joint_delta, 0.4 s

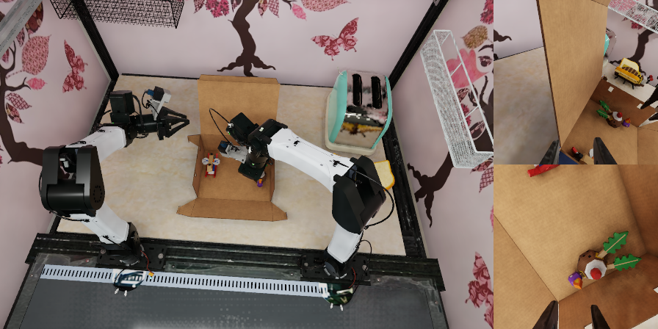R joints 48 100 83 -61 4 -21, 254 -40 124, 18 10 -98, 92 -36 14, 28. L joints 6 93 53 3 69 17, 380 180 191, 37 -91 -21, -86 -42 28, 28. Camera -184 -35 915, 50 1 -87, 6 -100 2

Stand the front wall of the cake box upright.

R592385326582636491501 L476382478300400705499
